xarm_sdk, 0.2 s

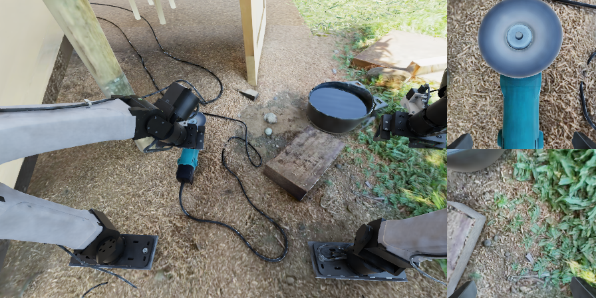R 284 -454 167, 31 -11 -95, -28 -96 2, 85. L 302 151 136, 54 -3 -84, -4 -100 0, 92. Camera -78 4 586, 61 4 -79, 4 -100 -2
right.set_servo_cartesian([284.0, -453.9, 167.2, 178.7, -19.0, -16.0])
right.set_gripper_position(789)
left.set_servo_cartesian([301.6, 150.6, 136.0, 179.7, -32.7, -2.3])
left.set_gripper_position(850)

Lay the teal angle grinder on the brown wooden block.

right.set_servo_cartesian([267.1, -473.0, 183.2, 180.3, -20.8, -13.5])
right.set_gripper_position(821)
left.set_servo_cartesian([305.5, 150.5, 134.9, 179.9, -34.2, -1.4])
